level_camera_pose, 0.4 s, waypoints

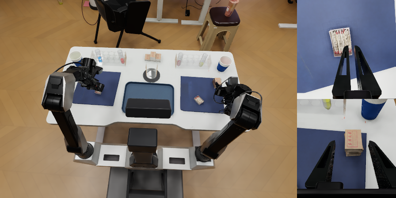R 426 815 532, -2 37 93, 100 0 2, 51. L -287 856 524, 15 94 31, 92 -2 -39, 8. Camera 909, 0 88 47, 100 -1 0
R607704383498537593600500502051 L428714381515594531592498461008

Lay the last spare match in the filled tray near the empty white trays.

R607704383499537593600500501052 L430711380509596526595499468007
